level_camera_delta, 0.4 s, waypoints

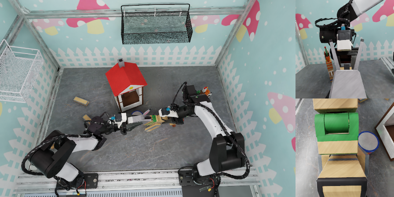R 95 829 369, -75 65 -6, -18 -12 98, 31. L -28 763 334, 98 -15 16, 18 14 -97, 28. Camera 986, 1 86 51, 100 -2 0

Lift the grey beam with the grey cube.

R502506488490501502469 L495478516510491494472
